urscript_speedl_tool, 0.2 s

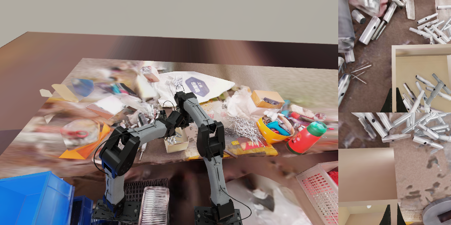R 93 754 543, 0 100 2, 97 -1 23, 4. L -20 753 517, -15 82 56, 97 2 23, 3. Camera 831, 1 75 66, 100 -2 0

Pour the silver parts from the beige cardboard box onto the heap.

speedl(in_tool([-0.016, -0.021, -0.084, -0.02, 0.10, 0.10]), a=5) # right
rq_move(249) # right
speedl(in_tool([0.045, -0.003, -0.078, -0.07, 0.52, 0.04]), a=5) # left
rq_move(255) # left
